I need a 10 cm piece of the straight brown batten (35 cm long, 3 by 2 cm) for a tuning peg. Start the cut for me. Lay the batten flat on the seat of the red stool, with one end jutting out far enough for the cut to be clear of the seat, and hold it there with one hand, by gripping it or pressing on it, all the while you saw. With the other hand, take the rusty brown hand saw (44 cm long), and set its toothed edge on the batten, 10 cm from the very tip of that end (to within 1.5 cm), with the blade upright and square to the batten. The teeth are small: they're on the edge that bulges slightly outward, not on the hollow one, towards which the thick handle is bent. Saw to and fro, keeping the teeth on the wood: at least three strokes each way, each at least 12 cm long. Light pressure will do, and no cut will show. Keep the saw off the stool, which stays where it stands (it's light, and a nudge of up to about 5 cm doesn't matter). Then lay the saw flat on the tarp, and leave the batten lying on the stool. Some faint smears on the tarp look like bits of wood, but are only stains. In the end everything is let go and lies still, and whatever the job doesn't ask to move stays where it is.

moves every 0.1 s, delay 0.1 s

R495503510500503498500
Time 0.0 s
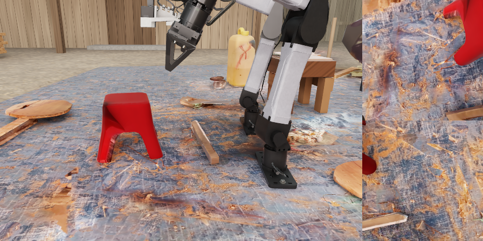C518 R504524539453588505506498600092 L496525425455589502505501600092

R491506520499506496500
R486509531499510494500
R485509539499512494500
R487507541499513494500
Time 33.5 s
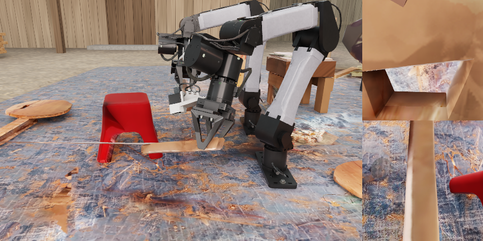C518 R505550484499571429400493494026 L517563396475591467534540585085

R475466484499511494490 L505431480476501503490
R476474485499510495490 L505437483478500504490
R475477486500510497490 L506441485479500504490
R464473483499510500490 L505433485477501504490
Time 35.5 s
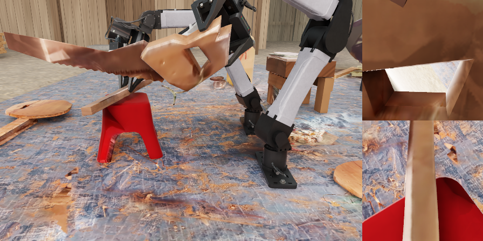C518 R460549466481574436407507537026 L518511389471556422558575532085

R479486490497508511490 L514432506472502515490
R484480492498505511490 L516437507472501517490
R488480493498504510490 L516445507473500516490
R489480494498503510490 L514460509475500513490
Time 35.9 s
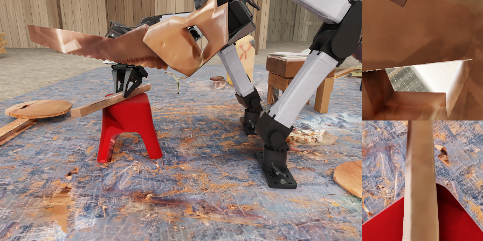C518 R456552464476574437409507542026 L518502394459539418562578506085

R490480494498503510490 L513469511477500512490
R491480495499502509490 L511479514480501511490
R493480496499502509490 L512483512483500512490
R495480497498500508490 L513483507487497514490
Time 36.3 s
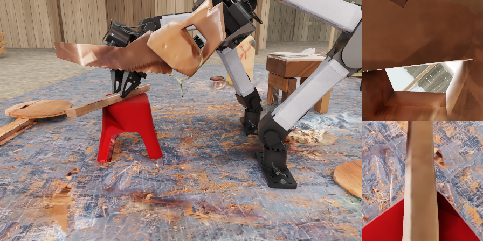C518 R455552463472573438410504544026 L516502402448524418566573480085

R497481499498500506490 L513484501491495514490
R498484500498500504490 L513483498495494514490
R499491500 L512484496497494513490
R499496500 L512484496498495513490
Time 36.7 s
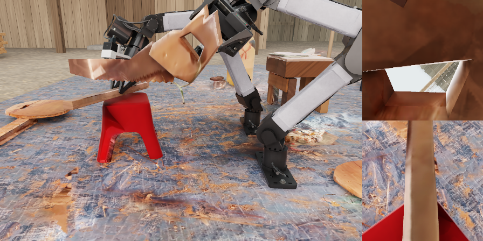C518 R454548463468571437411500545026 L515505407443518420566568468085

R499498500 L512487495498495512490
R499498500 L512487495499495512490
R499498500 L512485495499495512490
R499498499 L511485495499495512490
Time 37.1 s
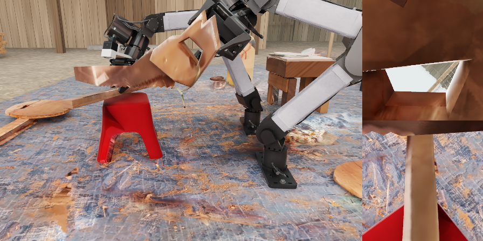C518 R454548463468571437411500545026 L515507409440518422567566464085

R499498500 L512485494499495512490
R499498500 L513485492499493512490
R499498500 L514482490500493513490
L514480489500492514490
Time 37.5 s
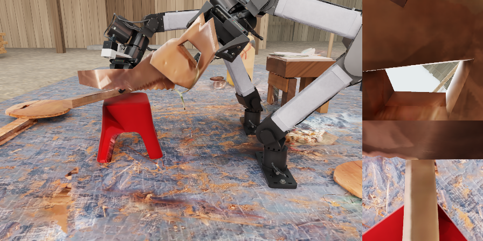C518 R454548463468571437411499545026 L514509410439518423567564462085

L514480489500492514490
L514480489500492514490
R501502499 L513481490500493513490
R501502499 L509485493500494511490
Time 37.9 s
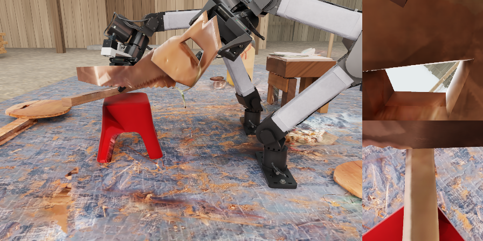C518 R454547463468570437411499545026 L516507409440516422565566463085

R501502499 L504489496500495508490
R501502500 L501494498500497504490
R500502500 L500497500
R500502500
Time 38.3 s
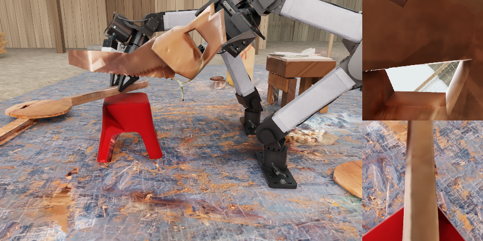C518 R454547463468570437410499544026 L518503407443510419561572466085

R500502500
R500502500
R500502500
R500502500
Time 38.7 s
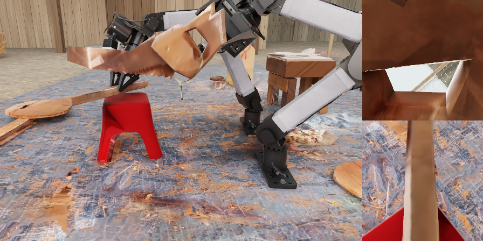C518 R454547463468570436410499544026 L518503407443510419560573467085

R500502500
R501503500
R501504500
R501504501
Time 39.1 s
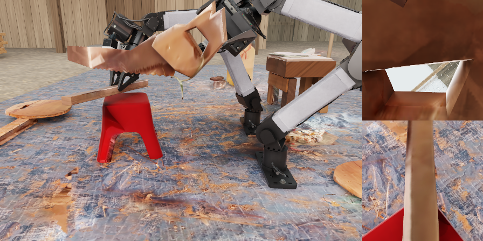C518 R453547462467570436410499544026 L518503407443510419560573467085

R501503501 L499502501
R501504500 L499501501
R501504500
R501503500
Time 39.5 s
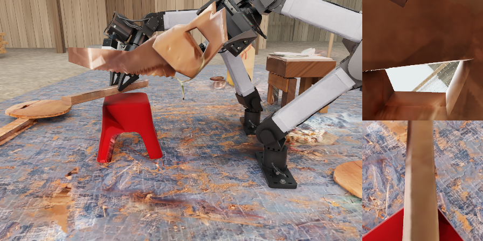C518 R453547462467570436410499544026 L518503407443510419560572467085

R501503500 L498501501
R501503500 L498501501
R501503500 L498501501
R501505501 L498507500
R501508501 L499513500
R501512500500499500490 L499523499
R502515500 L498532499499501498490
R500510499 L499525499
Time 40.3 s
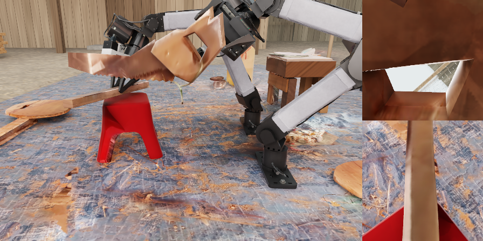C518 R454549463469571437410501544026 L517507407443511419561571466085

R498505499499499503490 L499520499
R496501498498499505490 L499517498
R496502498499499505490 L499520498
R497502498499499504490 L499518498
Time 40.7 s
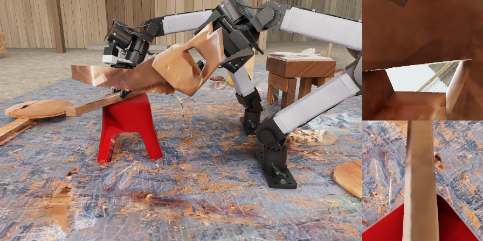C518 R455552463470572437410502544026 L517514407442511420562571465085

R497503498499499504490 L499514499500500499490
R497504499499499504490 L498513499
R497505499499499504490 L498513499500500499490
R497505499499499504490 L498515499499500498490
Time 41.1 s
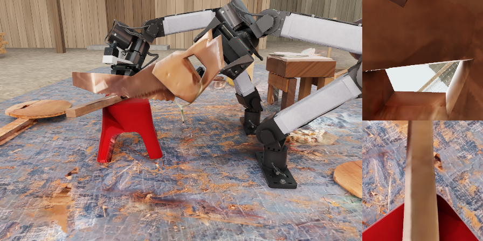C518 R455552463470571437410502544026 L517517407442511420562570465085

R497505498499499503490 L499512499
R497505498 L499510499
R497505498 L499509499499500498490
R497505498 L499508498
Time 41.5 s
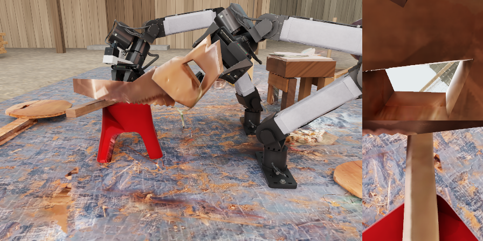C518 R455552463469571436410501544026 L517519407442512420563569464085

R497505498 L500508498
R498505499 L500507498
R499505500 L500506499
R500505501 L500506499
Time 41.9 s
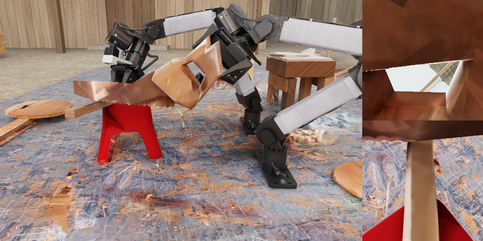C518 R454552462468569435410500544026 L517520407442512420564568464085

R500505501 L500506499
R500505501 L500505499
R500505501 L500504499
R500505501 L500503500
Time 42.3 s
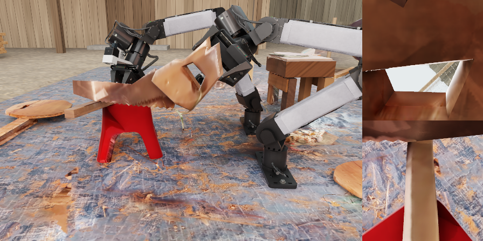C518 R454552462468569435410500544026 L517521407442511420563569464085

R500505501 L500502500
R500505501
R500505501
R500505501 L497499501499501497490
R500505501 L494496502499501496490
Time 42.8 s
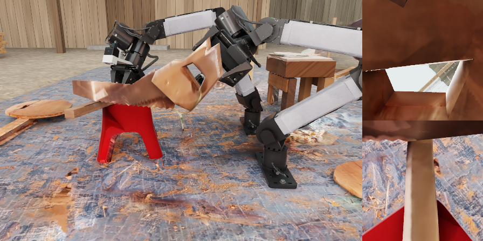C518 R454552462468569435410500544026 L517521407442511419563569464085

R500505502 L483490507498501494490
R500505502 L473483512497501492490
R500505501 L462481518496501491490
R501505501 L458483520496501491490
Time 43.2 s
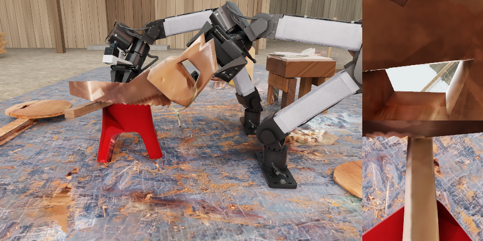C518 R454552462468569435410500544026 L512518409443512419566566464085

R500505501 L466488517497501492490
R500505502 L467490516497501492490
R500505501 L466492516497501491490
R500505501 L472494513497501492490
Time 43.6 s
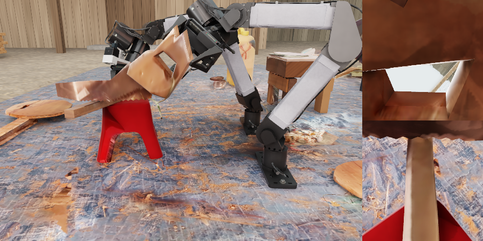C518 R454552462468569435410500544026 L499514415443514419569561462085

R500505501 L469497515496501491490
R500505502 L467499516496501490490
R500505502 L471500514496501491490
R500504501 L471504514496501490490
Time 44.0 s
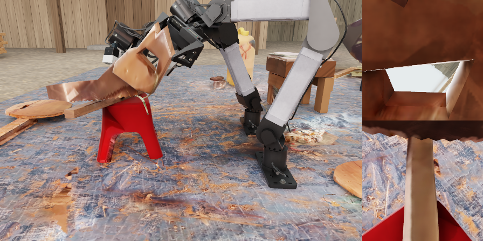C518 R454552462468569435410499544026 L489513419444514418571558461085

R501504501 L473506513496501489490
R501504501 L475507512495501489490
R501504502 L480509510496502489490
R501504502 L494510504496502489490
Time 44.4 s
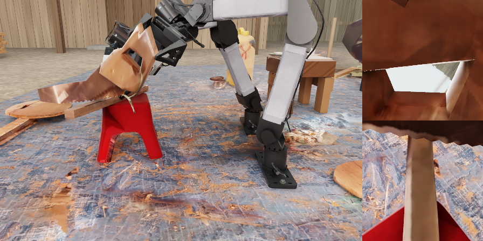C518 R454552462468568435410499543026 L480513423444515418573556461085

R501504502 L502510500495502488490
R501504502 L514511494495502488490
R501504501 L524511489496502489490
R501504502 L537511484496502490490
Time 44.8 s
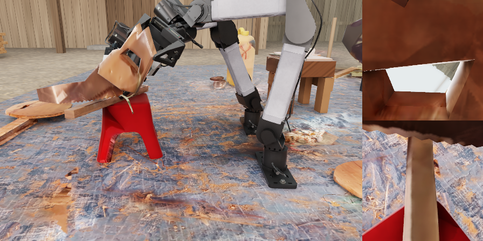C518 R454552462468568435410499543026 L480513423444515419572557461085

R501504501 L545509480496501491490
R501504502 L538508483495501490490
R501504501 L537511483495501491490
R501503502 L538514483495501492490
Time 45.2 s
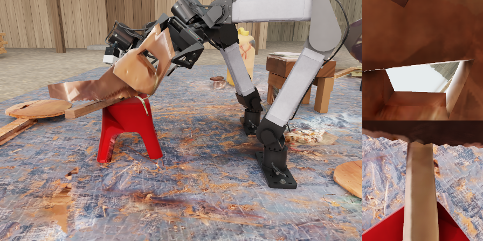C518 R454552462468568435409498542026 L491513418443515420570560461085

R501504501 L534515485495500492490
R501503502 L535514484495500492490
R501503501 L536516484496500494490
R501503501 L535517485496500494490
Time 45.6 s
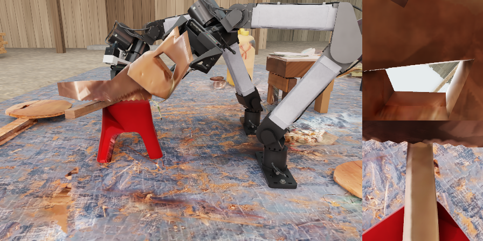C518 R454552462468568435409498542026 L502516413442514420568563463085

R501503501 L537518484497500495490
R501503502 L536520484497500496490
R501503502 L530520486497500497490
R501503502 L524517489497500496490
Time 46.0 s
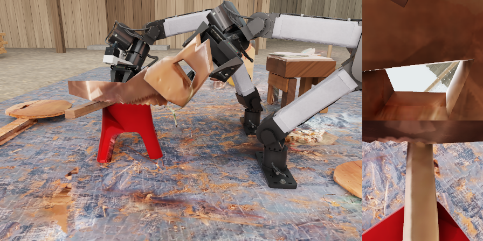C518 R454552462468568435409498542026 L513520408441513420564568465085

R501503501 L509506496496499495490
R501503501 L497497502496499495490
R501503501 L483489508496499493490
R501503502 L472482513495499492490
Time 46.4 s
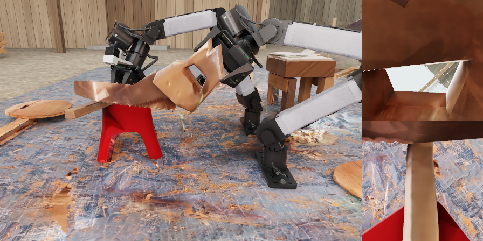C518 R454552462468568435409498542026 L517521406441513420563570465085

R501503502 L476485512495500492490
R501503502 L474488513495500492490
R501503501 L472488514495500491490
R501503501 L472487514495500491490
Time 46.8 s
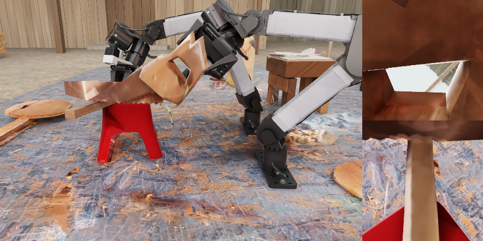C518 R454552462468568435410498543026 L508517410442513419566566464085

R501503501 L467489516495500491490
R501503502 L467492516495500491490
R501503502 L473494513495501491490
R501503502 L470497515495501490490
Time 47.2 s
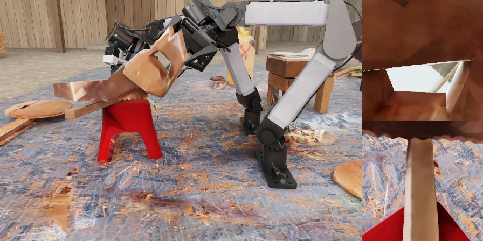C518 R454552462468568435410498543026 L496514416443514419569561462085

R501503501 L467499516495501489490
R501503501 L470500515495501489490
R501503501 L470504514495501489490
R501503501 L472507513495501489490
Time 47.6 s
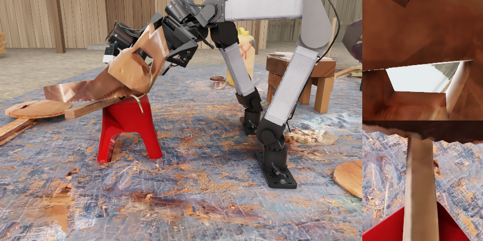C518 R454552462468568435410498543026 L486513421444515419572558461085

R501503502 L475508512495501488490
R501503502 L479510511495502488490
R501503502 L493511504495502488490
R501503501 L502512500495502487490
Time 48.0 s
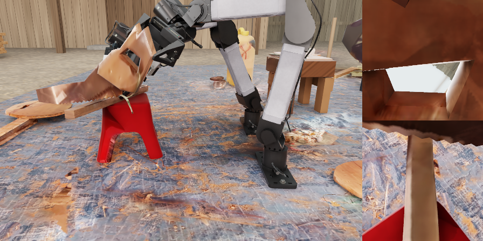C518 R454552462468568435410498543026 L479513424444515418573556460085

R501503501 L514512494495502488490
R501503501 L525512489496502488490
R501503501 L538512483496502489490
R501503502 L545510480496501490490
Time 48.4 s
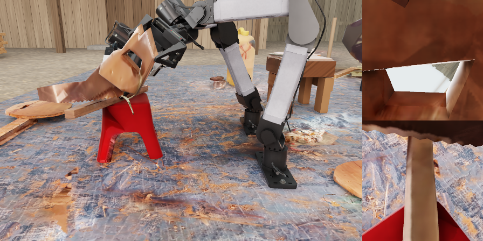C518 R454552462468568435410498543026 L482514423443515419571558461085

R501503502 L538509483495501490490
R501503501 L537511483495501490490
R501503501 L538514483495501491490
R501503501 L534515485495500491490
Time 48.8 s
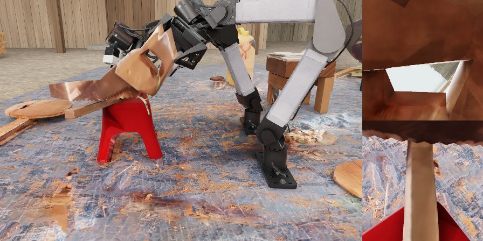C518 R454552462468568435410498543026 L493514417442515420569561462085

R501503502 L536516484495500492490
R501503501 L534516485495500493490
R501503502 L534517485496500494490
R501503502 L524513489495500492490
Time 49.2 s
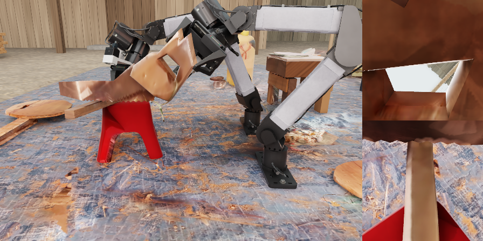C518 R454552462468568435410498543026 L504517412442514420567565463085

R501503501 L519511492495500493490
R501503501 L516512493496500494490
R501503501 L518512492497500496490
R501503502 L517510492497499496490
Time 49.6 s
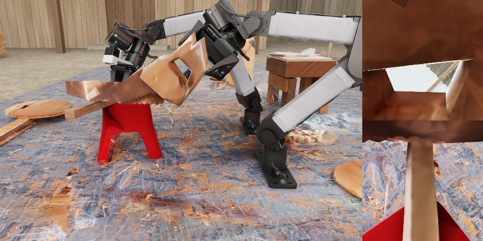C518 R454552462468568435410498543026 L510518409441514420565567464084

R501503501 L513508495497499496490
R501503501 L511507496497499496490
R501503501 L511507496497499497490
R501503501 L512507494498499499490
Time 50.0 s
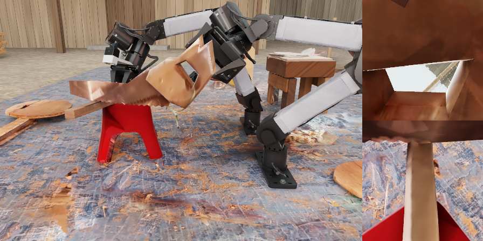C518 R454552462468568435410498543026 L513520408441513420564569465084

R501503501 L513506494498499500490
R501503501 L510504496
R501503501 L505501498
R501503501 L503499499
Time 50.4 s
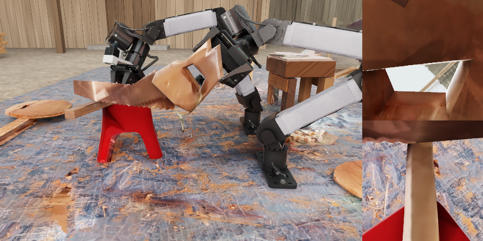C518 R454552462468568435410498543026 L517521406441513420562570465084

R501503501 L502499499
R501503501 L502499499
R501503500 L502499500
R501503500 L502499499
R501503501
R501503501
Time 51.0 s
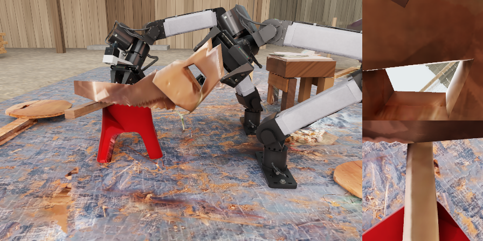C518 R454552462468568435410498543026 L517521406441512420562570465084

R501503501
R501503501
R501503501
R501503501
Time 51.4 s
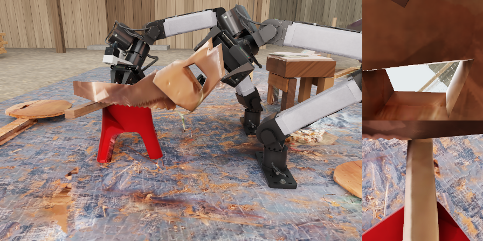C518 R454552462468568435410498543026 L517521406442512420563569465084

R501503501
R501503501 L495499503502500499490
R501503500 L490496506503500498490
R501503500 L478489511502500497490
R501503501 L469483515500501495490
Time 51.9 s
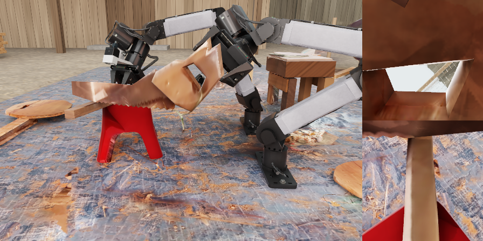C518 R454552462468568435410498543026 L516520407443512419564569466084

R501503501 L462483518500502494490
R501503501 L460484519500502494490
R501503501 L466487516500502495490
R501503501 L465490517500502495490
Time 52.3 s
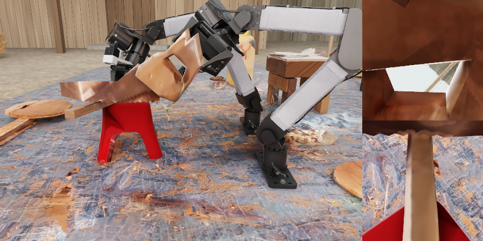C518 R454552462468568435410498543026 L505516412444514418568564464084

R501503501 L463493517500502494490
R501503500 L469494515500502494490
R501503501 L466497516500503493490
R501503501 L465499517499503493490
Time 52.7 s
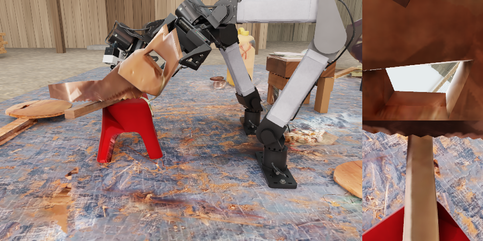C518 R454552462468568435410498543026 L494514417445514418570561463084

R501503501 L469500515499503493490
R501503500 L468504515500503492490
R501503501 L468506515499503492490
R501503501 L471508514499503491490
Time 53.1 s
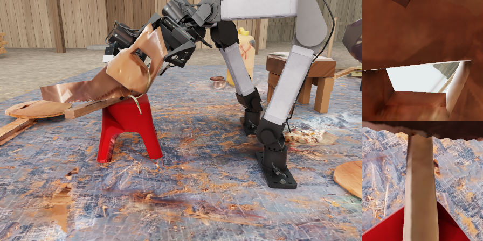C518 R454552462468568435410499543026 L485513421445515418572558462084

R501503501 L476510511500503491490
R501503501 L489510505500503491490
R501503501 L498511501500503490490
R501503501 L512511494500503491490
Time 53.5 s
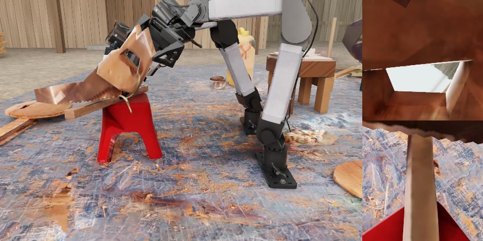C518 R454552462468568435410499543026 L479513424445515418573557462084

R501503501 L522511489500504491490
R501503500 L535511484501503493490
R501503500 L542509480500503493490
R501503501 L534508484499503492490
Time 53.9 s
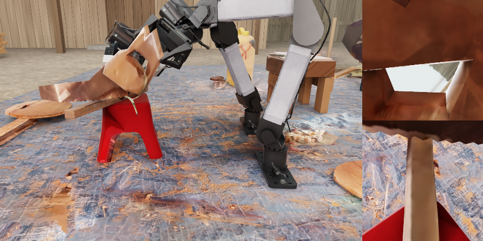C518 R454552462468568435410498543026 L485514421444515418571560463084

R501503501 L533511484499503493490
R501503501 L534514484499502494490
R501503501 L530514486500502494490
R501503501 L532515485500502495490
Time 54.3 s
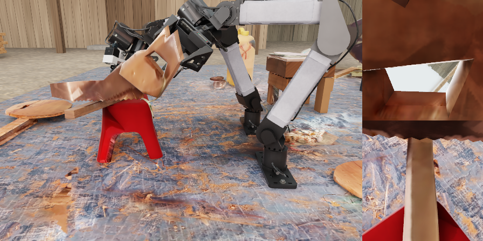C518 R454552462468568435410498543026 L497515416444515419569563464084

R501503501 L534516485500502496490
R501503500 L532517486501502497490
R501503500 L533518485501502498490
R501503501 L532520485501502499490
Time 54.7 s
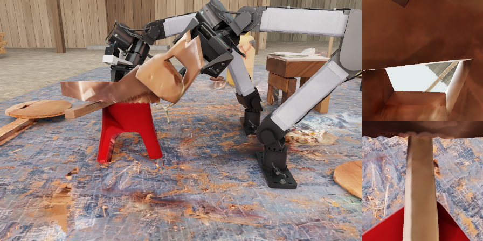C518 R454552462468568435410498543026 L508517411443514419566566465084

R501503501 L527519488501502500490
R501503501 L520515492501502499490
R501503501 L504505498
R501503501 L493497504
